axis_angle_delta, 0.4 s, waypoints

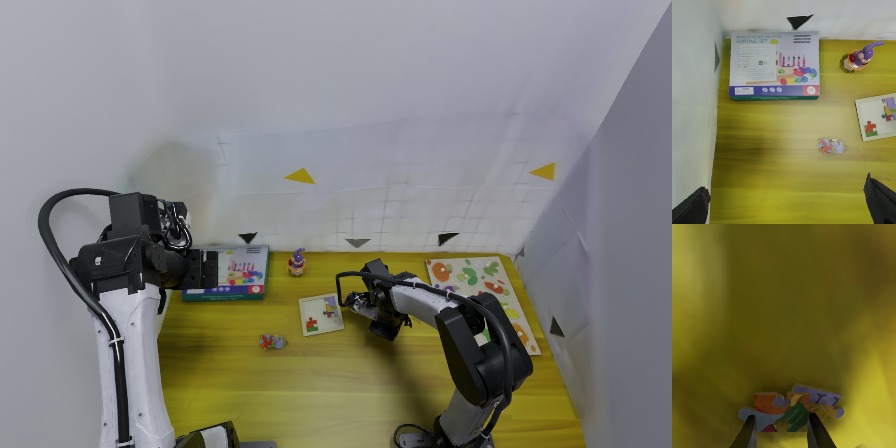R 275 -142 16, 9 -10 -99, 85 -50 13, 28. L 276 273 324, 48 0 -88, 1 -100 0, 92. Camera -77 23 903, 62 -4 -78, -5 -100 2

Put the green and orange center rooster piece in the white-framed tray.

right position: 6.1 13.2 4.2; rotation: 0.07 0.11 0.99 20.6; gripper: 2.4
left rotation: -0.26 -0.95 -0.18 0.1
